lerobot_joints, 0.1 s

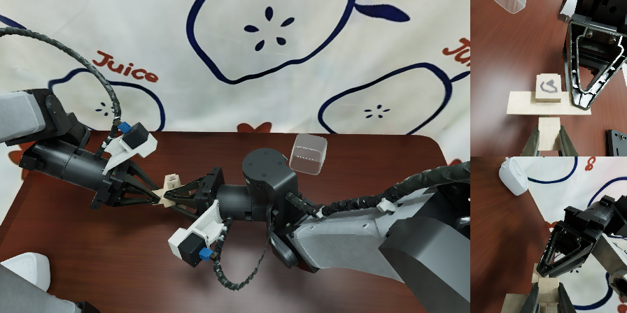R joints 43 104 35 55 -42 -76, 229 138 122, 7 98 -18, 42 14 90, 19. L joints 19 104 63 -80 48 96, 243 181 105, -8 -81 -57, -87 -22 44, 19. Camera 56 2 552, 52 7 -85, 8 -100 -4
{"right_j1.pos": 42.8, "right_j2.pos": 104.2, "right_j3.pos": 34.5, "right_j4.pos": 55.1, "right_j5.pos": -42.2, "right_j6.pos": -75.8, "right_grip.pos": 20, "left_j1.pos": 18.8, "left_j2.pos": 104.0, "left_j3.pos": 63.3, "left_j4.pos": -79.8, "left_j5.pos": 48.0, "left_j6.pos": 96.1, "left_grip.pos": 20}

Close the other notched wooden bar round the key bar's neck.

{"right_j1.pos": 43.2, "right_j2.pos": 107.0, "right_j3.pos": 33.5, "right_j4.pos": 60.0, "right_j5.pos": -42.1, "right_j6.pos": -74.8, "right_grip.pos": 0, "left_j1.pos": 18.9, "left_j2.pos": 104.0, "left_j3.pos": 63.3, "left_j4.pos": -79.3, "left_j5.pos": 48.0, "left_j6.pos": 96.0, "left_grip.pos": 0}
